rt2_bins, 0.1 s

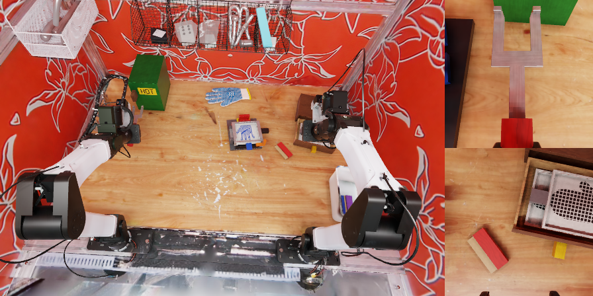R 366 -307 169, 50 0 -87, 1 -100 1, 40. L 368 330 111, 68 5 -73, 9 -100 1, 20. Camera -118 -13 857, 50 1 -86, 6 -100 2

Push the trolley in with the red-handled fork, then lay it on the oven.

0 128 128 128 128 128 128 144 134 130 150 127 121 126 255
